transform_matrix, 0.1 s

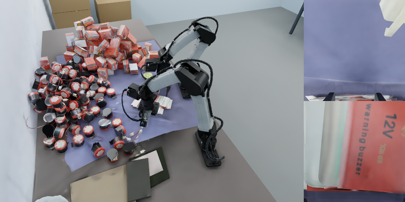R 174 -183 21, 10 25 -96, 92 -38 0, 90. L 249 -19 22, -13 -28 -95, 91 -40 -1, 39. Camera 346 787 886, -9 -72 -69, -99 12 0
right matrix: 0.370 0.924 0.102 0.174 0.888 -0.383 0.253 -0.183 0.273 -0.003 -0.962 0.021; gripper: 0.090
left matrix: 0.382 0.914 -0.133 0.249 0.871 -0.405 -0.280 -0.019 -0.310 -0.009 -0.951 0.022; gripper: 0.039

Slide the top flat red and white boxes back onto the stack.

right matrix: 0.375 0.923 0.082 0.169 0.892 -0.383 0.238 -0.185 0.251 -0.016 -0.968 0.021; gripper: 0.091
left matrix: 0.382 0.915 -0.130 0.247 0.879 -0.403 -0.254 -0.015 -0.285 -0.017 -0.958 0.024; gripper: 0.041
